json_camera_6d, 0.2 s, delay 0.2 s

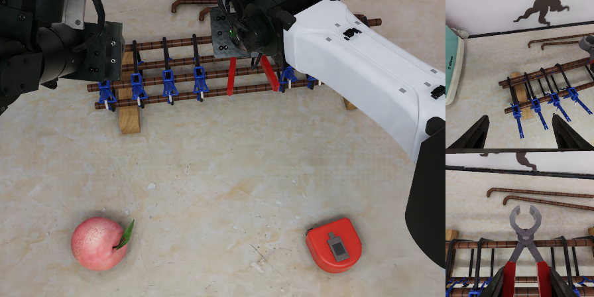R 32 -173 739, -6 -19 98, 99 -11 4, 49. L -173 -138 648, 11 -28 95, 99 13 -7, 74. Camera 710, -1 -47 -88
{"right": {"position": [0.032, -0.173, 0.739], "rotation": [-0.095, -0.975, -0.200, 0.994, -0.105, 0.043], "gripper": 0.049}, "left": {"position": [-0.173, -0.138, 0.648], "rotation": [0.104, -0.950, -0.294, 0.989, 0.131, -0.074], "gripper": 0.074}}

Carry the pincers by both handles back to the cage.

{"right": {"position": [0.029, -0.167, 0.741], "rotation": [-0.105, -0.977, -0.185, 0.993, -0.114, 0.038], "gripper": 0.045}, "left": {"position": [-0.173, -0.138, 0.648], "rotation": [0.104, -0.951, -0.292, 0.989, 0.131, -0.073], "gripper": 0.074}}
